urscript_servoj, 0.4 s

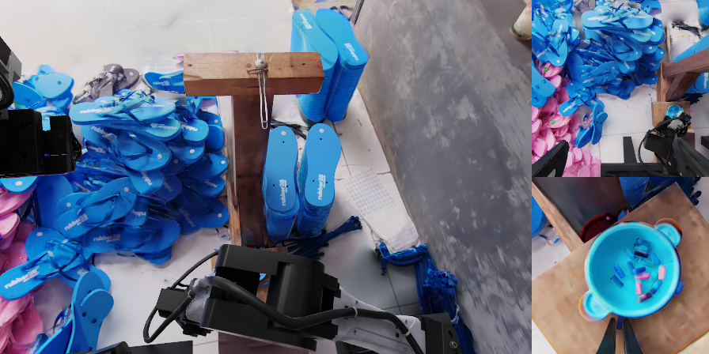R joints 73 144 72 -29 29 110, 171 49 115, 41 -30 -86, -56 -83 2, 5. L joints 13 77 98 -85 6 11, 271 285 579, 45 0 -89, 1 -100 1, 92. Camera 23 41 951, 46 -9 -88, -10 -99 5
servoj([1.2813, 2.5169, 1.2541, -0.5025, 0.5091, 1.9188]) # right
rq_move(240) # right
servoj([0.2284, 1.3494, 1.7099, -1.4846, 0.1085, 0.1910]) # left
rq_move(0) # left

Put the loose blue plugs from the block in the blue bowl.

servoj([1.2838, 2.4218, 1.2258, -0.5502, 0.4736, 1.9060]) # right
rq_move(250) # right
